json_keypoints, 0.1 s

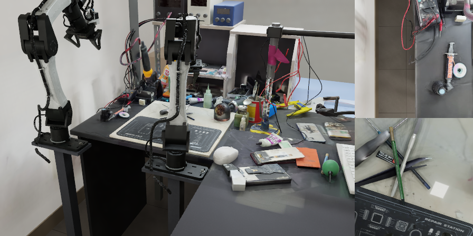R 367 -130 167, 15 4 -99, 36 -93 1, 37. L 274 270 302, 46 1 -89, 0 -100 -1, 94. Camera -904 -612 619, 84 35 -41, 39 -92 0
{"right": {"points": [349.3, -135.3, 285.2, 356.5, -103.2, 166.2, 377.3, -156.7, 166.9]}, "left": {"points": [218.2, 269.7, 408.2, 274.0, 213.3, 301.5, 273.9, 327.3, 302.3]}}

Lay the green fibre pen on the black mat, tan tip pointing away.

{"right": {"points": [363.2, -116.6, 269.7, 360.4, -87.7, 149.8, 383.9, -140.1, 150.4]}}
